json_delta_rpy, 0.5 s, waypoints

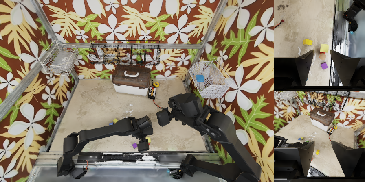R 217 -210 388, 70 34 -63, 43 -90 -1, 47. L 157 -118 128, 6 -46 -88, -99 -12 0, 47. Camera -76 -59 881, 63 0 -78, 0 -100 0

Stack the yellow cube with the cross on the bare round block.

{"right": {"position": {"x": -0.9, "y": 0.9, "z": -0.4}, "rotation": {"roll": -0.1, "pitch": 0.1, "yaw": 0.3}}, "left": {"position": {"x": 6.0, "y": 4.7, "z": -2.6}, "rotation": {"roll": 0.0, "pitch": 0.0, "yaw": 0.7}}}
